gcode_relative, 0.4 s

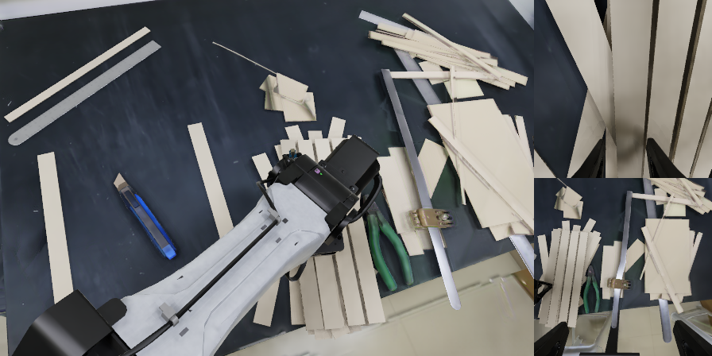R 273 -346 304, 46 1 -89, 2 -100 0, 95. L 281 -90 37, 8 -17 -98, -11 -98 16, 39. Camera 138 59 599, 41 -19 -89, -20 -97 11

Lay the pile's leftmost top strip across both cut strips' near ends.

T2 G91 G1 X-0.6 Y0.8 Z-5.9 A0.6 B0.4 C0.0 S40.1
